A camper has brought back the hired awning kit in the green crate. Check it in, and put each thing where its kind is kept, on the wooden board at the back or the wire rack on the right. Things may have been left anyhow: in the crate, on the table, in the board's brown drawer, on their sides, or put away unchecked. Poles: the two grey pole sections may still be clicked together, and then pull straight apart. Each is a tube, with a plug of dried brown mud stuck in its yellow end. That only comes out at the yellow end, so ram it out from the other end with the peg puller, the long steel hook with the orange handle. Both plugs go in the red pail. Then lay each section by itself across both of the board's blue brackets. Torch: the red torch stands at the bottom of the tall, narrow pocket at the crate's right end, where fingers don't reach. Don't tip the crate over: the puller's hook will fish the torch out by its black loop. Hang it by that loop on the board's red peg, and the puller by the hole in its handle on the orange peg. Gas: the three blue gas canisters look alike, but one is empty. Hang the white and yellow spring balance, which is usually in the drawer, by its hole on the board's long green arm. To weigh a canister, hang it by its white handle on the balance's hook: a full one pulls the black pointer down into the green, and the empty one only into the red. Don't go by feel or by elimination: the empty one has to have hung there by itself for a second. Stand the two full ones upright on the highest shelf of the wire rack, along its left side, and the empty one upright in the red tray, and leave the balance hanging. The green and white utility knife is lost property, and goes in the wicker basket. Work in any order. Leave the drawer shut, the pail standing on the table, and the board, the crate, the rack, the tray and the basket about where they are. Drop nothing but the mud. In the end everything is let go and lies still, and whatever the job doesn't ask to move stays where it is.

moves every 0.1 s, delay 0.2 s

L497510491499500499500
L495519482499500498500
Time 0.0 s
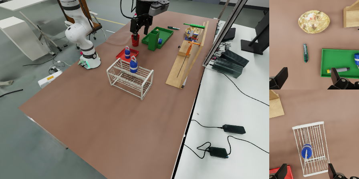C554 R505582396491600497435492425088e411525461 L645568627500600497449498414088e546526688

L490536468498499496491
L488544462498499494491
L487550458497499493486
L487550457497499493494
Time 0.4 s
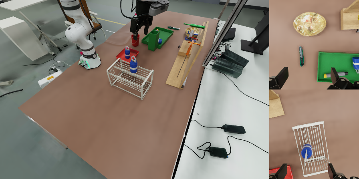C554 R505582396491600497435492425088e411525461 L642581615505600495450498414079e543525688

L488549457497499493488
L488550457497498493493
L489550456497498493488
L489550457498499494494
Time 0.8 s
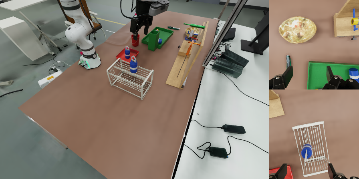C554 R505582396491600497435492425088e411525461 L636602596514599490451498413065e541525685

L489549456498499494488
L489548455497499493493
L489549455497499493488
L489549456497499493493
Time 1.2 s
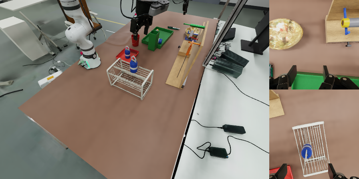C554 R505582396491600497435492425088e411525461 L630623577523597487452499412052e546529678

L490549455497499493493
L491548455497498493500
L490548455497498493500
L491547454497499493500
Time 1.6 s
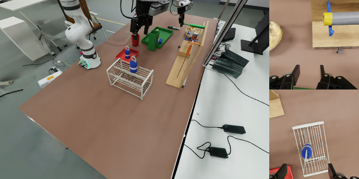C554 R505582396491600497435492425088e411525461 L625642561530594483453499412045e552535668

L491547455497499493500
L492546456497499493500
L496540463498499494500
L501535471498499496500
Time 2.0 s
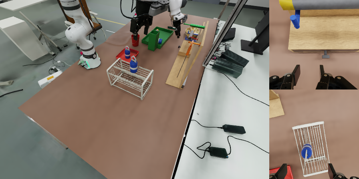C554 R505582396491600497435492425088e411525461 L620662542538590480454500411044e557547652

L511529482499499497500
L513528488
L511522492
L509515493
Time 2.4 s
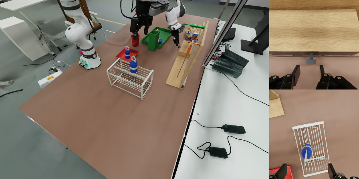C554 R505582396491600497435492425088e411525461 L621679532543588479455501411044e558560640

L506506496
L502501498
hold
hold
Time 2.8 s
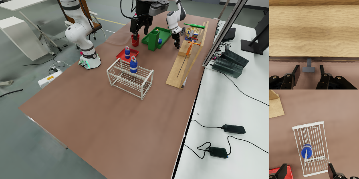C554 R505582396491600497435492425088e411525461 L623683530543588479456501410044e560565638

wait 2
L500498500499500500460
L500498500499500500460
L501498501499500500460
L501499501500500500468
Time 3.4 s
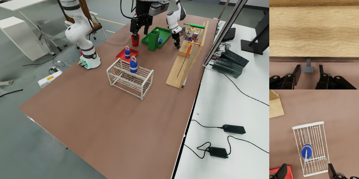C554 R505582396491600497435492425088e411525461 L623683530543588478455500411037e560565638

L501499500500500500477
L501500500500500500477
L490499505500500500477
L479499511
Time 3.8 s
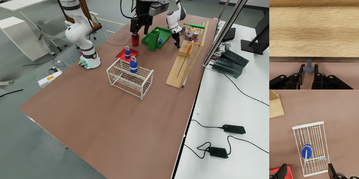C554 R505582396491600497435492425088e411525461 L623683530543587478455500411023e559564638

L465499517
L462499519
L463499519
L466498517
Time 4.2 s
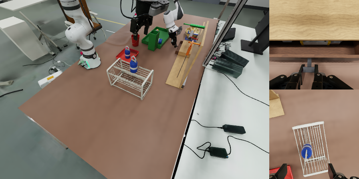C554 R505582396491600497435492425088e411525461 L613683535543588479455500411023e555559639

L475498513
L483498509
L494498503
hold
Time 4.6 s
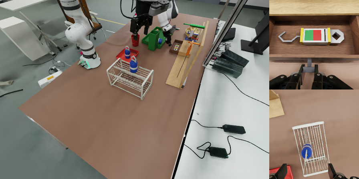C554 R505582396491600497435492425088e411525461 L600683542543588479455500411023e549552642

L502498499
L502498499
L502498499
L502498499
L502498499
L502499499
hold
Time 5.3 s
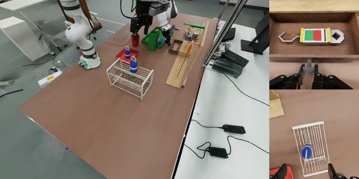C554 R505582396491600497435492425088e411525461 L599683542543588478455500411023e548552642

hold
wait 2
R511494494501496499500 L500499500500500500517
R521488489503492497500 L500499500500500500517
R536481481506487495500 L499499501500500500517
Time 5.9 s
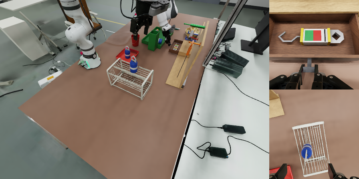C554 R506581395492600497436493423088e414527459 L600682542543587478455500411023e548552642

R543478478508482494500 L497501502500500500510
R544483486510474491500 L494491503
R540491497512469489500 L493477502
R521509516513467488500 L496470501504509502500
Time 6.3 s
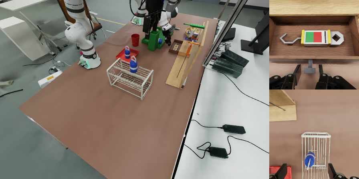C554 R523575388501600507461507408088e425532451 L600680542544587478455500411040e548550644

R505523529514466488500 L498475499508518504500
R489538542513468488500 L506490495511524506508
R490523526507484492500 L505499495509519504508
R486526528506485493500 L503503491509520505506
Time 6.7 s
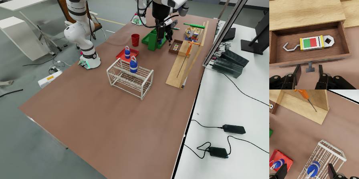C554 R527583399509595530512529405088e428535447 L601668541537590477436507424041e551546649

R493514519504488495500 L500502492507516503500
R486530529507484494500 L507499492509520505505
R492516517503488495500 L503501495507517503505
R485527531506485494500 L504501490510522506505
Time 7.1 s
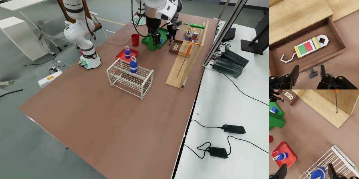C554 R523591408510592538531533411088e420530452 L604668539529593479420512442048e558548650

R482533539508477490500 L509499489513532506504
R475547550512472490500 L511497484516536508500
R477547545510473489500 L514497485516536508505
R479542546510473489500 L509499485516536507500
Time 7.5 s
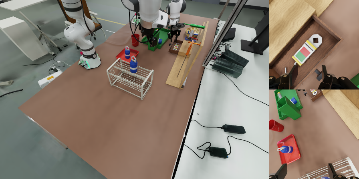C554 R516603422506586551559538429088e416528455 L608667536517598486403514480056e565555649

R478542547510473489500 L507498485513531506500
R478543547511473490500 L509498488511525505500
R479544546510473490500 L506499491508518504500
R479545546510473490500 L503500493506512503500
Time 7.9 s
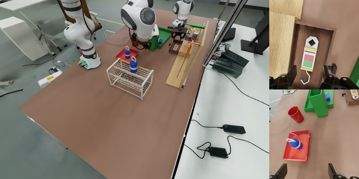C554 R505624445493575565590533472088e416527457 L614665531505600504407504535058e570573640

R479544546510473490500 L500501496502506501500
R479543546511473490500 L498501498
R480543543510474490500 L498502500
R480542542510475490500 L498503501
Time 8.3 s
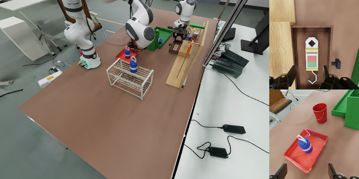C554 R497640462477568570597522511088e421529457 L615665529504600508411500545058e568583634

R483535535508479491500 L497503499
R486529529506482493500 L498502499
R490519518504488495500
R493514513503492497500
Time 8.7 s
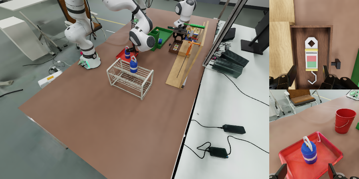C554 R489657479462562568589505545088e429533457 L615665529504600508411500545058e568582634

R498506504501496498500
R499502500
hold
hold
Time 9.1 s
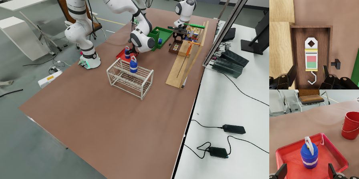C554 R487661484457562566584500555088e432535457 L614665529504600508411500545058e568582635

hold
R495506506 L500510501
R490513513501500501500 L501519502
R487521520 L502529503
R488523522 L503530503501499499500
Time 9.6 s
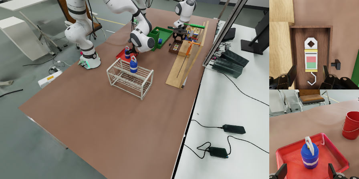C554 R486663485457561566584500555088e433535457 L614668529503600508411500545058e568583634

R488521521 L502527503
R488518520 L502525501
R491514515 L503518501
R494512511e502503493 L503514502
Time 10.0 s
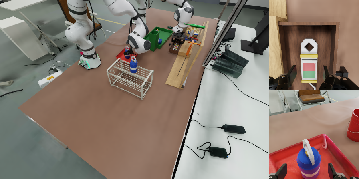C554 R479672495456561566584501555088e435536458 L615681530503600508411499545058e570587634

R498506505e501502492 L501505501
R500502500
hold
hold
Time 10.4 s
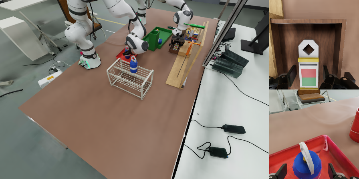C554 R478675498457561566584500554088e435536457 L615685531503600508410499545058e570589634

hold
hold
hold
hold
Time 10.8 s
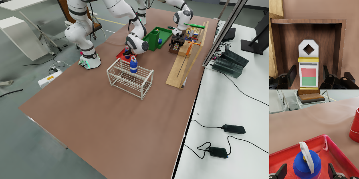C554 R478675497457561566584500555088e435536457 L615684531504600508410500545058e570589634

hold
L500500499500500500460
L500499499500500500460
L500499499500500500460
L500500500500500501460
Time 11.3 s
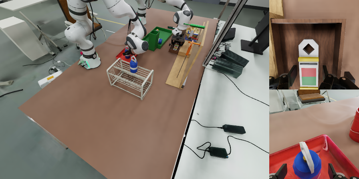C554 R478675497457561566584500555088e435536457 L615684531504600508410500545046e570589634

L500501500500500501463
L500502500500500501464
L499489500500500500464
L499477499
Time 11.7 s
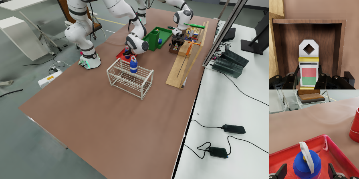C554 R478675497457561566584500555088e435536457 L615684531504600509410500544036e570588634

L488462489493495498490
L477458480487491497490
L464464472481488495490
L460468468478485494490
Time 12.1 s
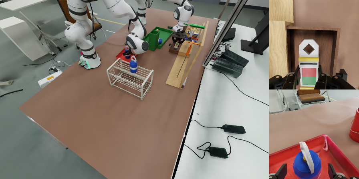C554 R478675497457561566584500555088e435536457 L611671525506600499408506538036e568579636

L458469462476483493490
L459467464476483492490
L465463462474482491490
L470465465474482491490
